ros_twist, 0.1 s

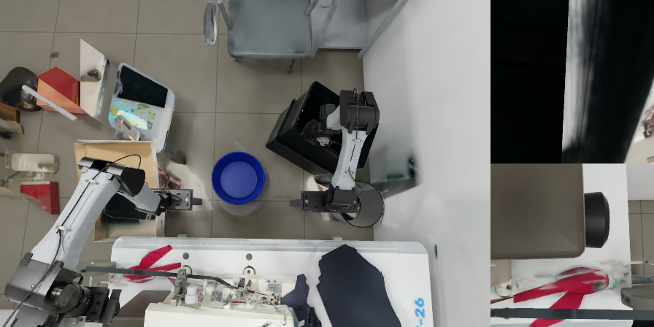R 272 -361 1032, 48 -2 -88, -2 -100 2, 92. L -325 267 506, -14 -37 -92, 92 -39 1, 16. Camera 18 -6 1705, -16 0 -99, -2 100 0

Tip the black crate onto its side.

right_twist: {linear: {x: 0.000, y: 0.000, z: 0.000}, angular: {x: 0.00, y: 0.00, z: 0.00}}
right_gripper: {position: 0.092}
left_twist: {linear: {x: 0.000, y: 0.000, z: 0.000}, angular: {x: 0.00, y: 0.00, z: 0.00}}
left_gripper: {position: 0.000}
